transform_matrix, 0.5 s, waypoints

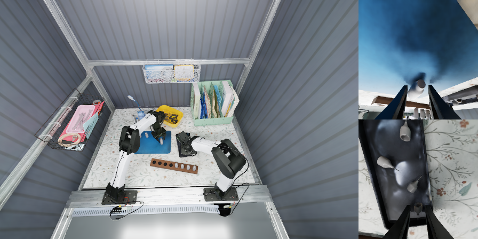R 282 -127 22, 30 -1 -95, -1 -100 1, 27. L 381 76 21, -24 -14 -96, 52 -85 0, 41. Camera -130 -60 892, 63 -1 -77, -3 -100 -1
right matrix: 0.953 -0.007 0.302 0.282 -0.004 -1.000 -0.009 -0.127 0.302 0.007 -0.953 0.022; gripper: 0.027
left matrix: 0.819 0.521 -0.242 0.381 0.501 -0.854 -0.143 0.076 -0.281 -0.004 -0.960 0.021; gripper: 0.041

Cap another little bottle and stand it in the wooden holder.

right matrix: 0.953 -0.006 0.303 0.283 -0.004 -1.000 -0.008 -0.127 0.303 0.007 -0.953 0.022; gripper: 0.028
left matrix: 0.816 0.526 -0.237 0.383 0.506 -0.850 -0.146 0.076 -0.279 -0.001 -0.960 0.022
